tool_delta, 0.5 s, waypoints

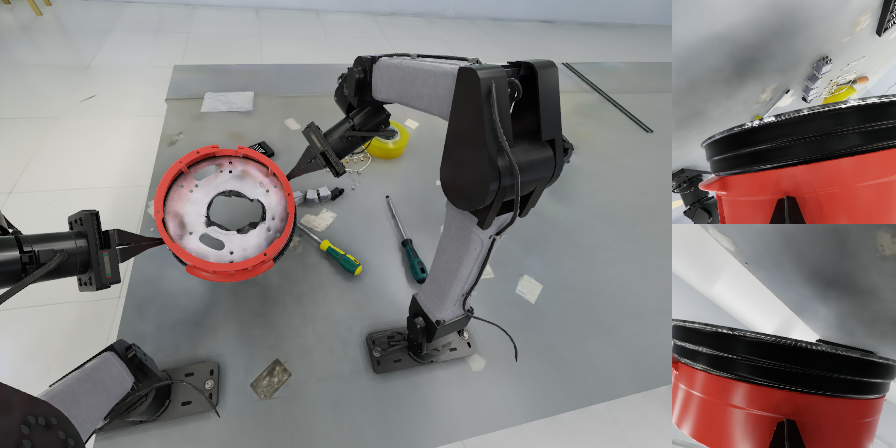R -45 379 371, -78 51 -35, 61 55 -57, 0. L -243 398 228, 60 58 55, -22 -55 81, 0. Camera 555, 8 81 58, 100 -9 0

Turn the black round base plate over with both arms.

R475499528486497565500 L482510499506494439500
